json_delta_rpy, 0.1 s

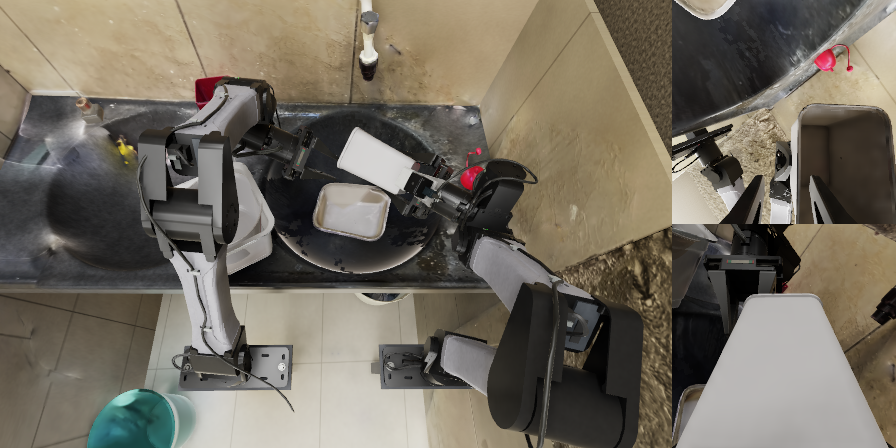R 336 -111 164, 62 77 -16, 69 -43 58, 70. L 365 6 132, -17 -89 -41, 74 -40 55, 34. Camera -5 14 701, 40 -2 -92, -1 -100 2

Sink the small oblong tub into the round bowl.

{"right": {"grip": 0.71}, "left": {"position": {"x": -1.7, "y": -3.9, "z": -0.5}, "rotation": {"roll": 0.1, "pitch": 0.0, "yaw": 0.2}, "grip": 0.39}}
